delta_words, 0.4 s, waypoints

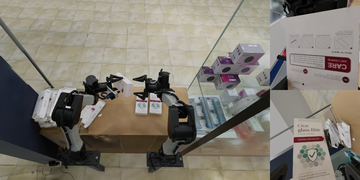R 18 752 506, -95 20 24, 7 87 -49, 93. L -64 759 530, 97 0 24, 7 94 -32, 77. Camera 943, 2 84 54, 100 -2 0

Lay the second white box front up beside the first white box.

R left 26 up 1 away 24 tipaway 5 ccw 10 tipleft 6 open 1 L left 5 down 3 away 9 tipnear 5 cw 5 close 2
